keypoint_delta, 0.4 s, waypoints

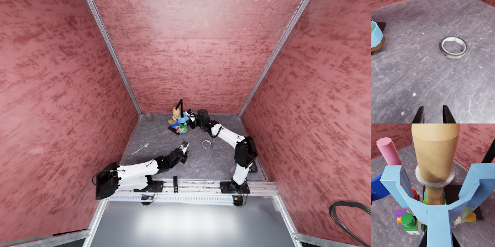R 23 641 564, -68 49 54, 61 -2 79, 14. L 13 726 340, 53 52 68, 80 -4 -60, 20. Camera 873, 1 77 64, 100 -1 0

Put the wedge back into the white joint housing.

R483502516508500509491501487 L500499500504502497497502502
